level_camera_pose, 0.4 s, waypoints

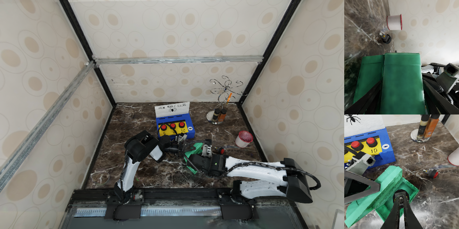R 171 740 328, 6 68 73, 99 4 -12, 7. L 119 778 366, 99 5 -12, 4 -100 -5, 76. Camera 883, -1 76 65, 100 1 0
R543685332506568573599504488007 L530694342599505488504400495076

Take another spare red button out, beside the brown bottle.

R555682334494580560595522480000 L530694341599505488504400495066
